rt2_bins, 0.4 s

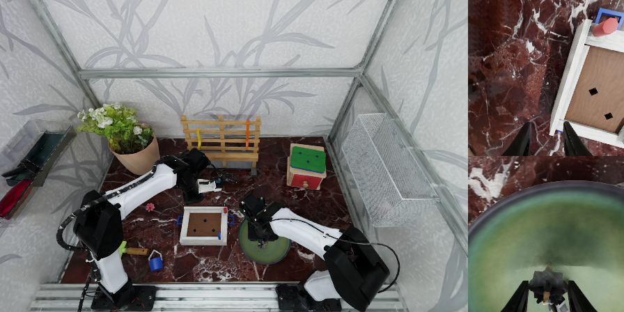R 200 -157 54, 17 1 -99, -1 -100 -1, 37. L 323 83 114, 15 -10 -98, -97 -23 -12, 31. Camera -111 -71 898, 63 1 -78, 0 -100 -1

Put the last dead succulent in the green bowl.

0 127 128 128 128 128 127 255 129 116 125 136 137 110 173
